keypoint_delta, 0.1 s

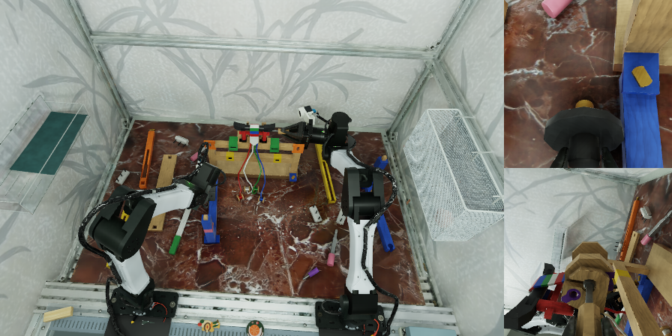R 117 772 691, -99 -2 14, 0 99 17, 17. L -181 927 555, -13 78 61, 99 13 5, 23. Camera 967, 0 82 57, 100 0 0

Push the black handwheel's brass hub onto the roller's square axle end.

R500500500500517503500483497 L497494500477495501523502503
